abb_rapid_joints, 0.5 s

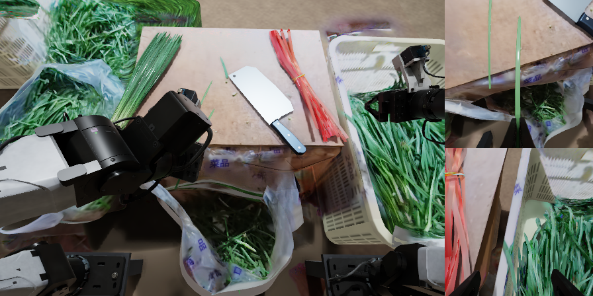R joints -18 92 53 -20 -18 -24, 379 -381 79, 57 13 -81, 20 -98 -2, 76. L joints -52 79 53 -37 -12 -32, 228 78 113, 44 -21 -88, -31 -95 7, 5. Camera 40 11 561, 41 0 -91, 1 -100 0
T_ROB_R: MoveAbsJ [-18.0,92.5,53.3,-19.6,-17.5,-24.4], vmax, fine, tool0;
T_ROB_R: g_MoveTo 75.8;
T_ROB_L: MoveAbsJ [-51.8,79.2,52.7,-37.3,-12.3,-32.3], vmax, fine, tool0;
T_ROB_L: g_MoveTo 5.1;

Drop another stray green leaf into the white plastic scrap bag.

T_ROB_R: MoveAbsJ [-6.5,94.6,54.9,-11.8,-12.3,-15.7], vmax, fine, tool0;
T_ROB_R: g_MoveTo 76.4;
T_ROB_L: MoveAbsJ [-61.5,87.7,68.1,-55.1,-4.3,-64.6], vmax, fine, tool0;
T_ROB_L: g_MoveTo 3.1;
